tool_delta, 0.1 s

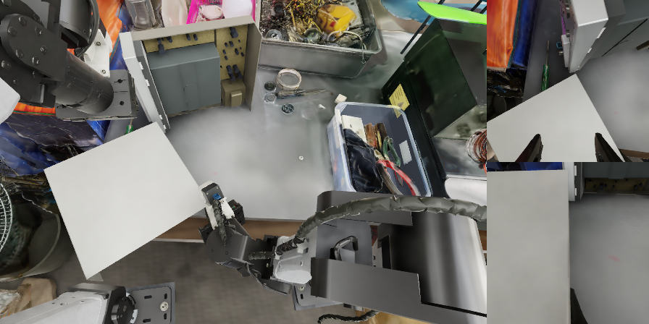R -56 551 164, -55 41 73, 82 8 57, 1. L -200 346 273, -6 89 45, 99 0 12, 53. Camera 585, 5 89 44, 100 -6 0

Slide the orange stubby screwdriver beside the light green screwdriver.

R502513485493501506499 L500500500500500500501
